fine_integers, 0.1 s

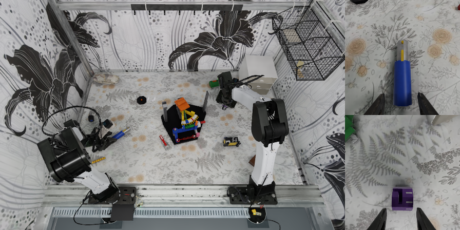R 471 -250 53, 39 -21 -90, -48 -88 0, 41. L 269 352 37, 45 -53 -72, -77 -63 -1, 42. Camera -125 39 903, 52 1 -86, 0 -100 -1
47143,-25048,5320,28614,-7311,6645,4105,26851,35217,3729,23958,-11416,9848,4227

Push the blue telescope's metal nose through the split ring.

47133,-25048,5305,28618,-7326,6659,4136,27132,34847,3403,23932,-11290,9878,4362
